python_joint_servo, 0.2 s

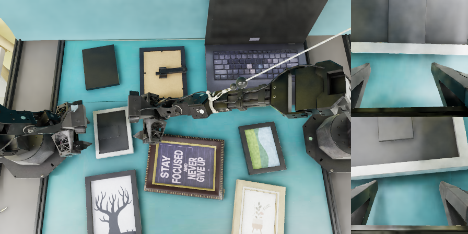R joints -8 41 -4 43 13 -50, 61 159 19, -4 70 -72, 100 5 -1, 65. L joints 20 -36 85 -18 15 26, 37 307 27, 8 -44 -89, -99 -17 0, 65. Camera -161 32 830, 29 0 -96, -2 -100 0
right.servo_j([-0.135, 0.712, -0.077, 0.747, 0.230, -0.870])
right.gripper.move(0.065)
left.servo_j([0.345, -0.625, 1.485, -0.307, 0.256, 0.460])
left.gripper.move(0.065)

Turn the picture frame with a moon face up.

right.servo_j([-0.133, 0.731, -0.085, 0.737, 0.230, -0.867])
left.servo_j([0.333, -0.581, 1.487, -0.341, 0.215, 0.493])
